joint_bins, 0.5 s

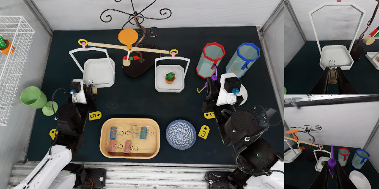R joints 40 45 39 1 32 3, 287 -178 320, 99 15 -8, 15 -99 0, 14. L joints -9 58 16 28 -6 -1, 338 273 171, 97 -4 -23, -5 -100 -1, 17. Camera 9 0 876, 39 7 -92, 2 -100 -7

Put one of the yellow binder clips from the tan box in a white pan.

128 128 128 128 128 128 0 129 128 128 129 129 129 28
